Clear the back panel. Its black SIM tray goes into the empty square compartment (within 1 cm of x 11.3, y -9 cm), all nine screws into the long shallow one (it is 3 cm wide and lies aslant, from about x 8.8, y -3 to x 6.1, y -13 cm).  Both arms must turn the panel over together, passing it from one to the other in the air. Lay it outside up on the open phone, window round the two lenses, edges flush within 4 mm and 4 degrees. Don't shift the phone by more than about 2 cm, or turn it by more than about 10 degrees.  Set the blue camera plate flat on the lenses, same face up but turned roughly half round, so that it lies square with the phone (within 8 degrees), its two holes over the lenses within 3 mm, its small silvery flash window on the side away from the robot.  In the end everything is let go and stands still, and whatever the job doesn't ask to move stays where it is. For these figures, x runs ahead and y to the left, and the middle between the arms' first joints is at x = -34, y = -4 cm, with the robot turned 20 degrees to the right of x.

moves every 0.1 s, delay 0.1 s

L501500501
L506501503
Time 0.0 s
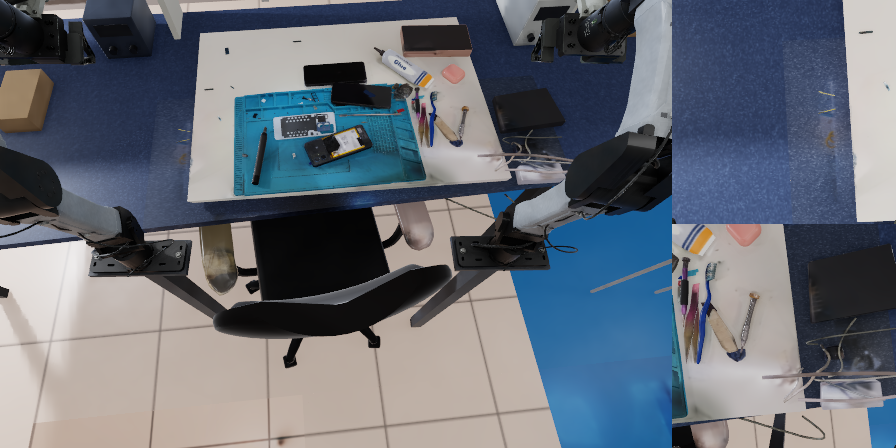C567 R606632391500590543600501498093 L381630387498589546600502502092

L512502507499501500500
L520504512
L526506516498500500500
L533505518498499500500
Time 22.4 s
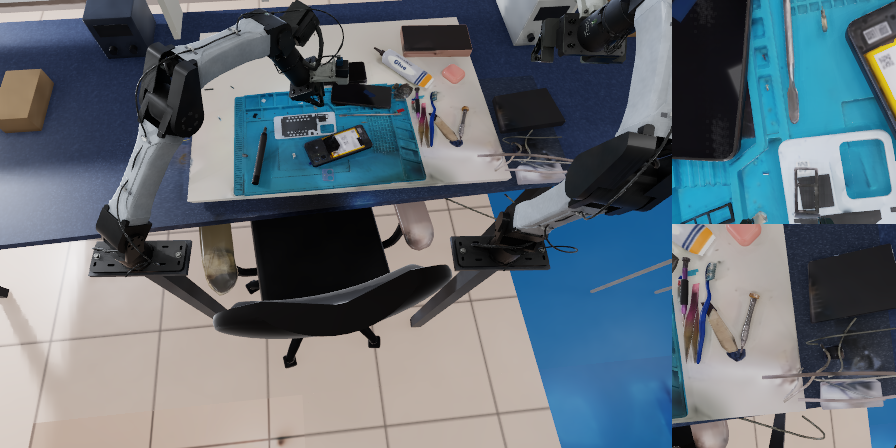C567 R606632391500590543600501498093 L495691418546588505495509401028

L493548488492499507500
L492547488492499507500
L493543488492499507500
L493540488492499507500
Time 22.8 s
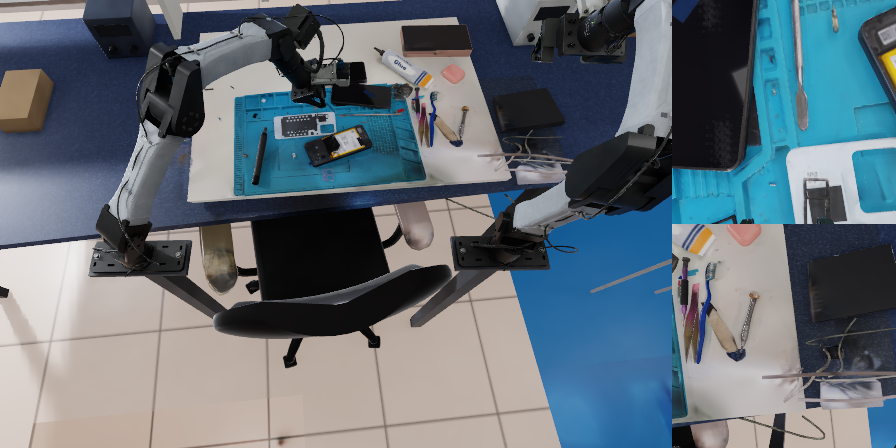C567 R606632391500590543600501498093 L496694419547588506495510401028

L493538488492499507500
L493537488492499507500
L493536488493499506500
L493535488493499506500
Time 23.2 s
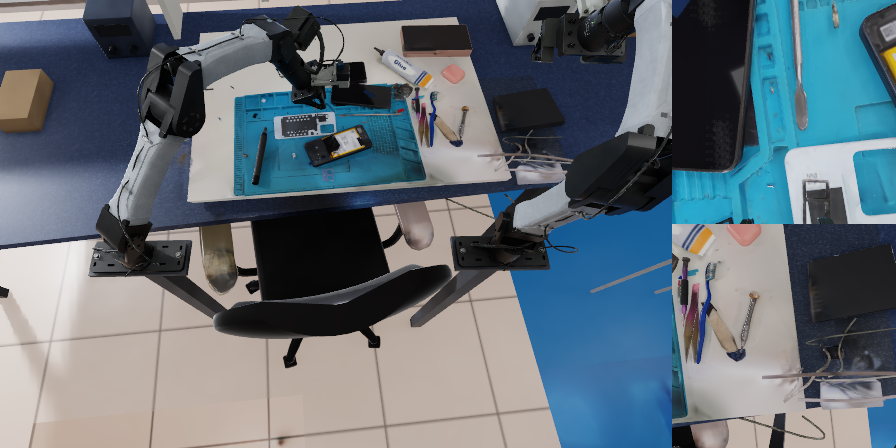C567 R606632391500590543600501498093 L495696419546588505495509401028

L494531489494499506500
L497520493496499504500
L498508496
L499504497
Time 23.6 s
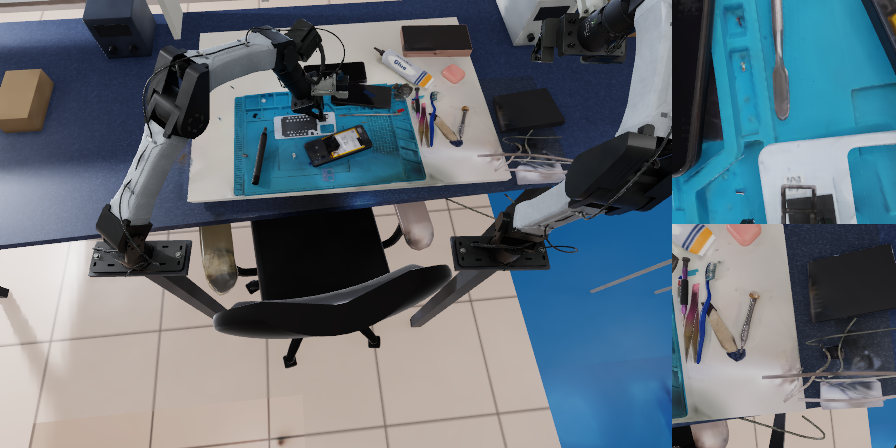C567 R606632391500590543600501498093 L494703417543590501496503400028

L499505497499500501482
L499504497499500501482
L497504499500500501491
L497504499
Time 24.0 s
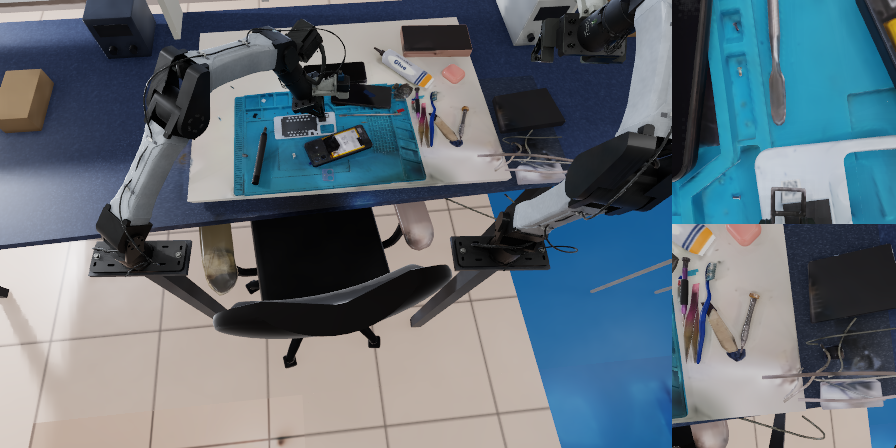C567 R606632391500590543600501498093 L495703416543590501496503400014

L497504499
L497504499
L498495500501500500505
L499487502502500499500
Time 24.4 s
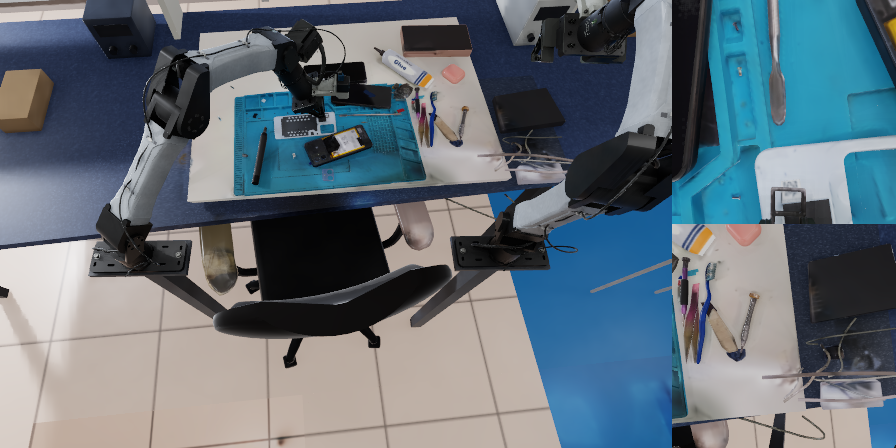C567 R606632391500590543600501498093 L495703416543590501496503400014

L500472504504500498500
L501457506506500496500
L503446508508500494500
L506435512511499491500
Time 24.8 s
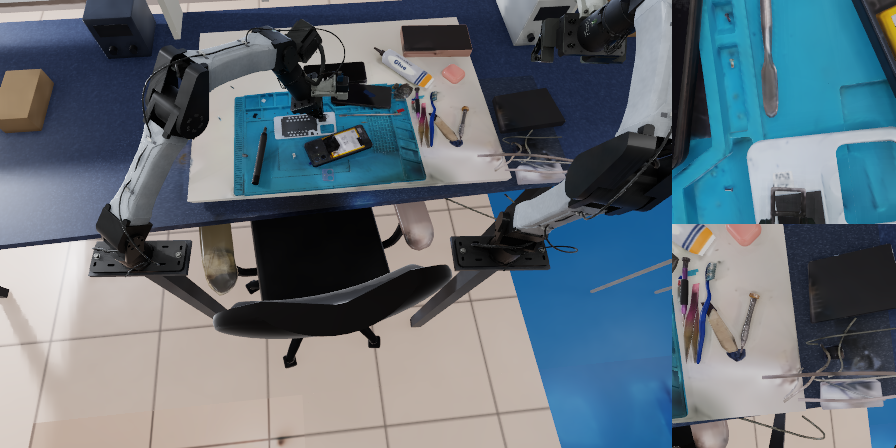C567 R606632391500590543600501498093 L493702415541591500496502400014

L506433513512496490500
L504435513511493490500
L499447511508486491500
L495460510505481492500
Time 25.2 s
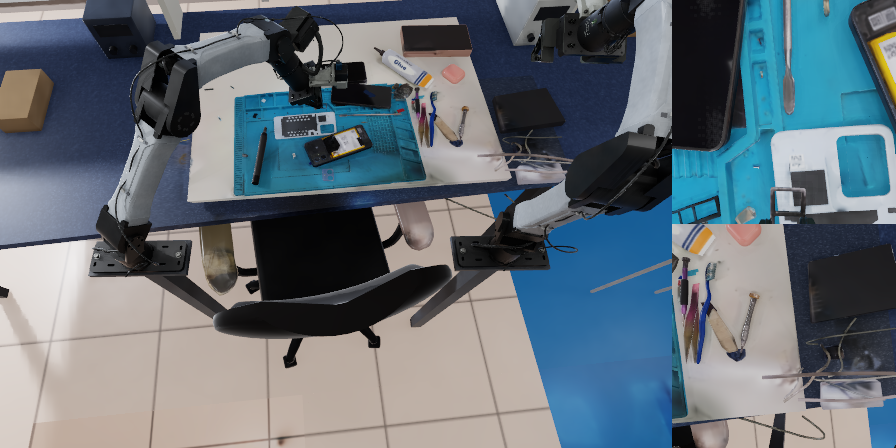C567 R606632391500590543600501498093 L493693417544589507500508400014

L491469509502476494500
L489471510501474494500
L489470511501472494500
L490469512502471494500
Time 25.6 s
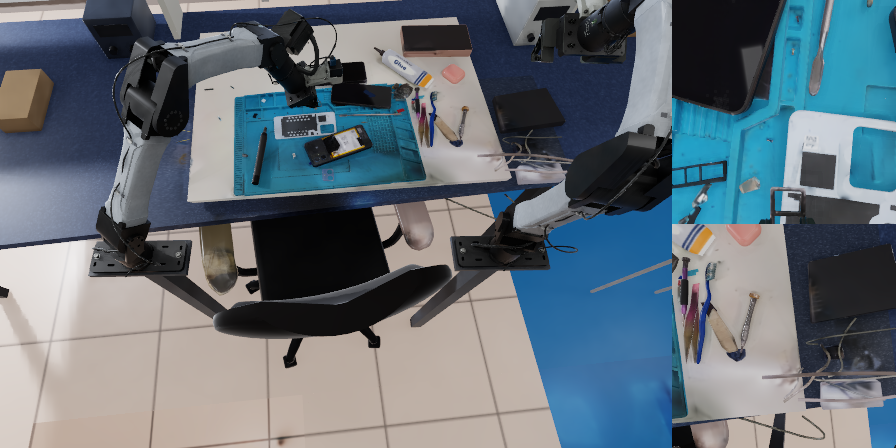C567 R606632391500590543600501498093 L489694417542590516522507403014

L490468513503471494500
L490469512503471494500
L490469512503471494500
L490469513503470494500
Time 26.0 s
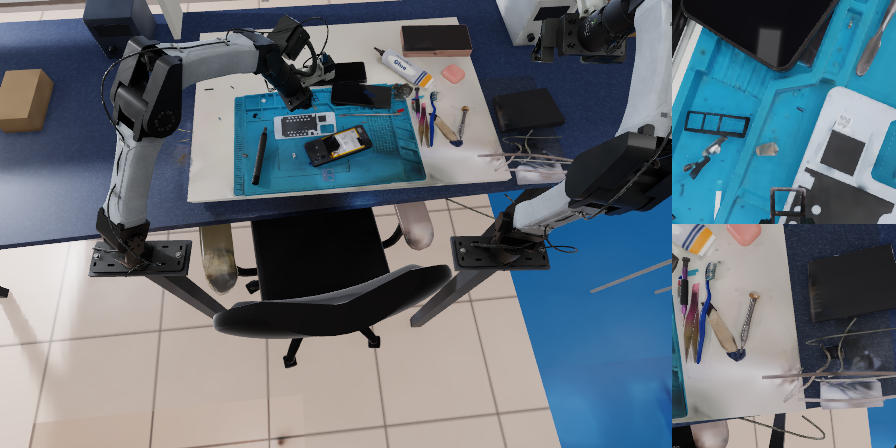C567 R606632391500590543600501498093 L485695418535591524548505412014

L490469514504470494500
L490469514504470493500
L490469514505470493500
L490469514505470494500
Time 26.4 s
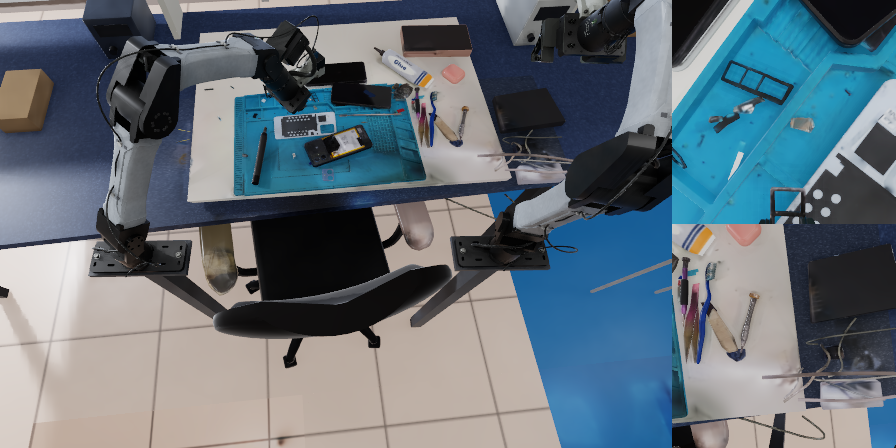C567 R606632391500590543600501498093 L480697419526592530570503429014

L490467514505470494500
L489467514505470494500
L489466514505470494500
L489466515506469493500
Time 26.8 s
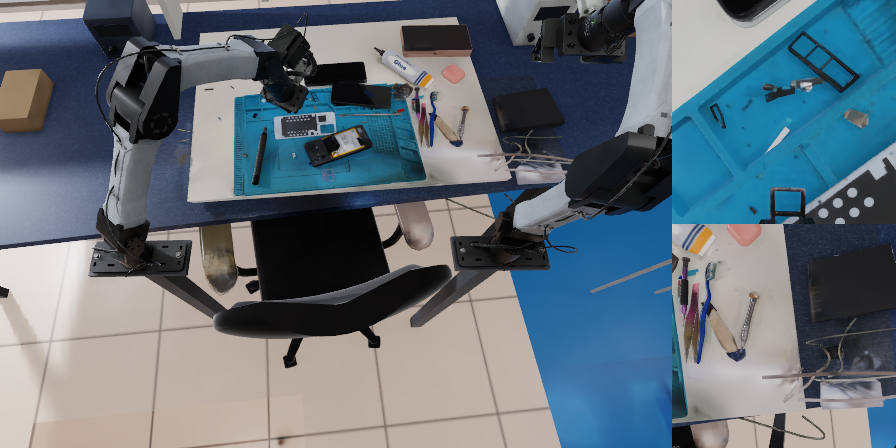C567 R606632391500590543600501498093 L475698419515593534587504451014

L491464517507469493500
L493464518507471493500
L499463519508478493500
L501465520509481492500
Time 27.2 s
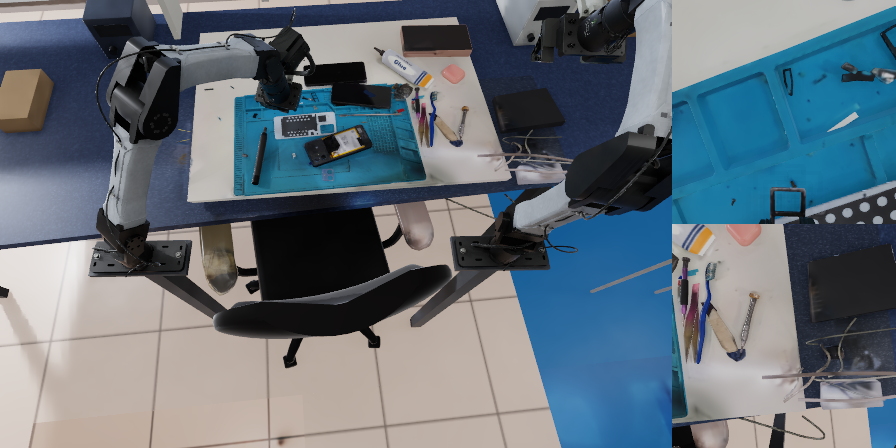C567 R606632391500590543600501498093 L470697419504593535597505477014

L500470517508481494500
L499473516506482495500
L500473517507482494500
L500477517507483494500
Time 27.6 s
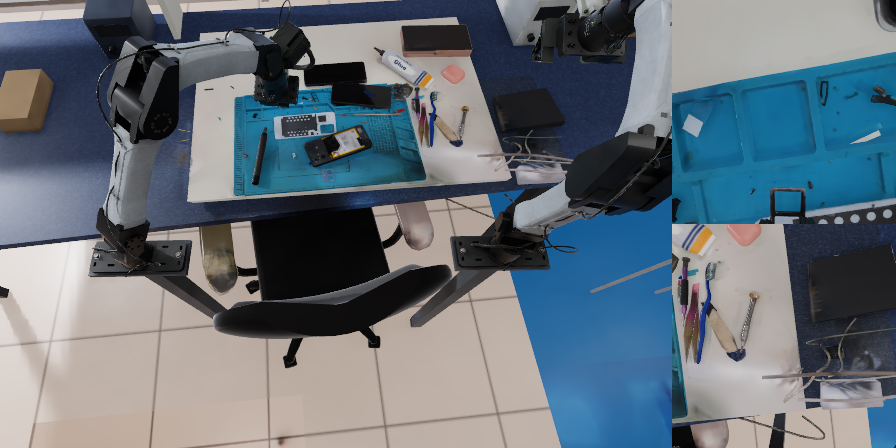C567 R606632391500590543600501498093 L468695420498593537600504494014

L500479515506486495500
L501479516506489496500
L503479516506493496500
L504479515506495496500
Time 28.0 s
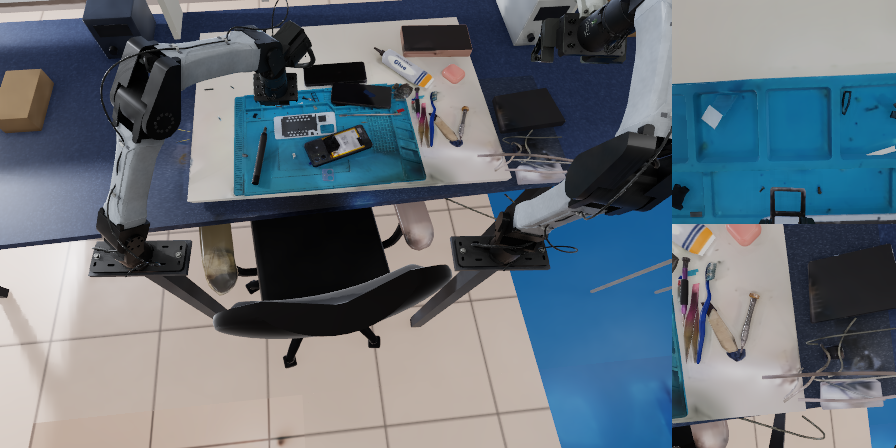C567 R606632391500590543600501498093 L466695421494593536600504506014

L504479515506497496500
L504479515506498496500
L505479515506498496500
L504482511505499497500
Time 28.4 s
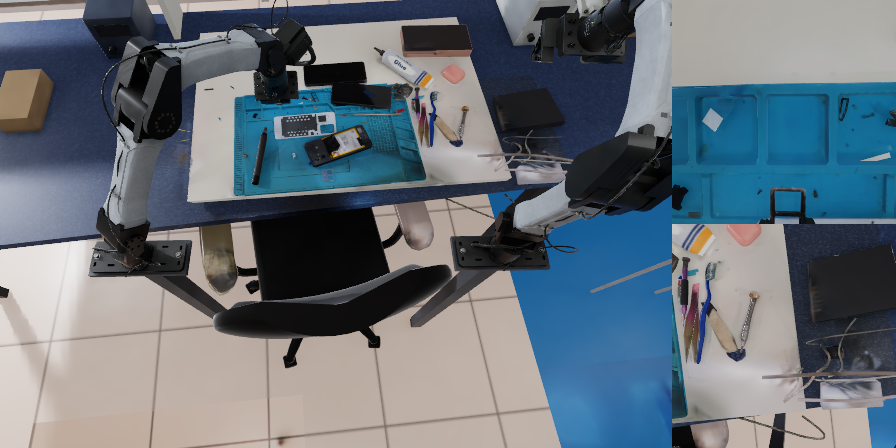C567 R606632391500590543600501498093 L467693422495592538600502508014

L502488507504499498500
L500493504
L500494503
L500494502
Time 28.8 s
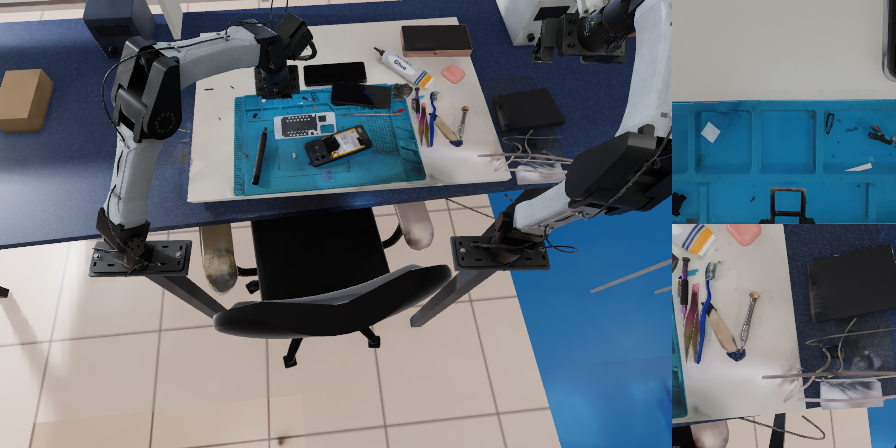C567 R606632391500590543600501498093 L467691423495591540600501509014

L500494502
L500495502
L500495501
L500495501
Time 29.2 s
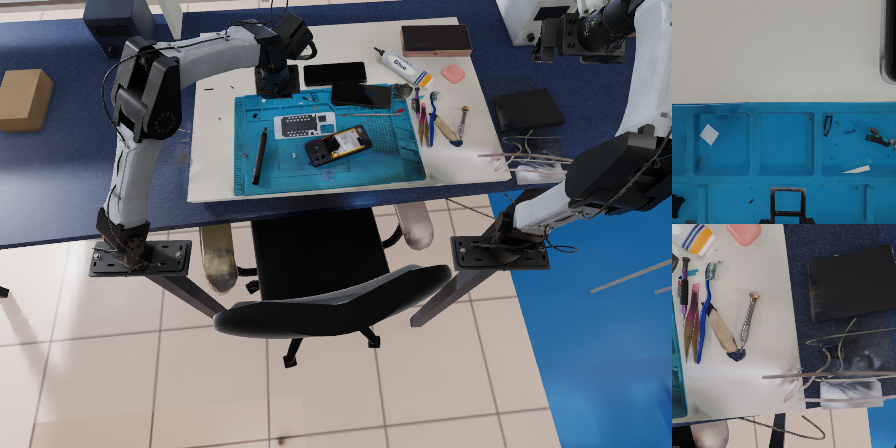C567 R606632391500590543600501498093 L468691424496591541600501509014

L500495501
L500495501
L500496500
L500496500
L500498500
hold
L500502499
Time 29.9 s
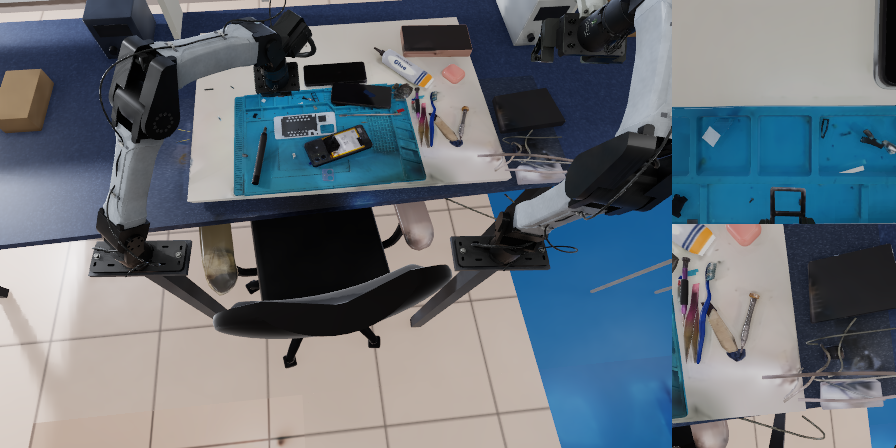C567 R606632391500590543600501498093 L468689424496591542600500509014

L500502499
L499502499
L500502500
L499502499
L500502499
L500502499
L500502499
L499504502
L499507504
L498514511
L498522515498499501500
L498528516
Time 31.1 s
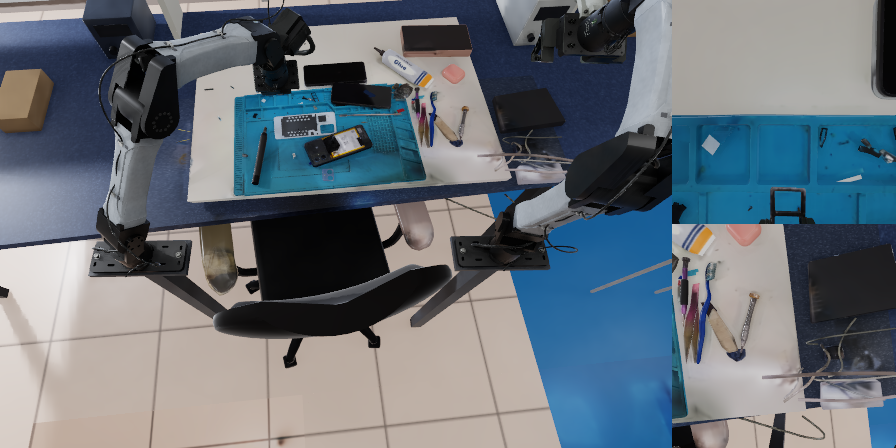C567 R606632391500590543600501498093 L467689427497590544599498511014

L499534514497500502500
R498500500 L500535507497502502500
R497500500501499500500 L502534503497502502500
R492503500501496500500 L501534498496503503500
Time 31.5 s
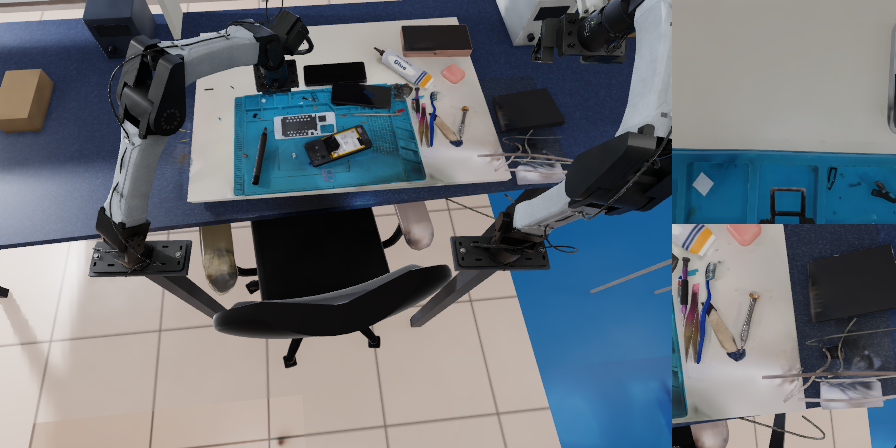C567 R606632391500590543600501498093 L467694431497589545599497513014

R487505500501494500500 L499538495495503504500
R481508501502491500492 L497538493494503504500
R477509501503489500492 L496536491494503505500
R472513501502486501490 L495533490494502505500
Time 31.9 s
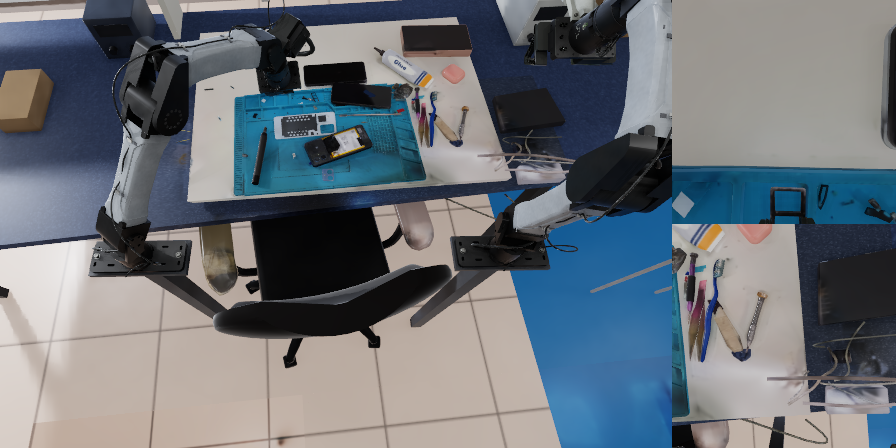C567 R603635392498590543600501504087 L468696433498589546599495513014

R468516502502484502494 L495530491494502505500
R463519504502482502490 L495529491494502505500
R461521504501480502492 L496528491494502504500
R459521503501479502489 L496528491494502504500
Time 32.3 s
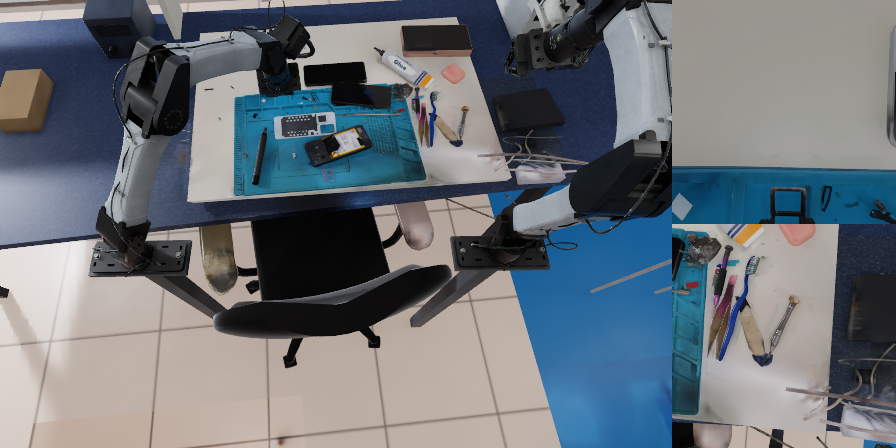C567 R591642394488589543597502523072 L468698433498589545599496513014

R460521502501479502493 L496524492495502504500
R459522502502479502490 L499514495497502502500
R460522502502480502493 L501504498
R460522501501480502489 L501501498499501500514
